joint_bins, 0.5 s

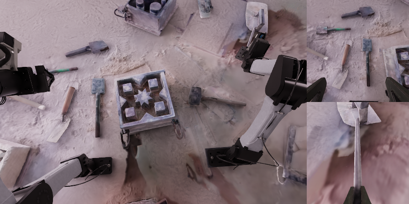R joints -19 134 75 22 10 7, 532 -522 18, 68 -42 -60, -52 -86 0, 11. L joints 14 78 101 -84 6 10, 278 360 348, 49 1 -87, 3 -100 1, 92. Camera 60 26 773, 28 -2 -96, -7 -100 0

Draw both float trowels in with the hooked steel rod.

116 92 65 154 110 115 0 128 128 128 128 128 128 255
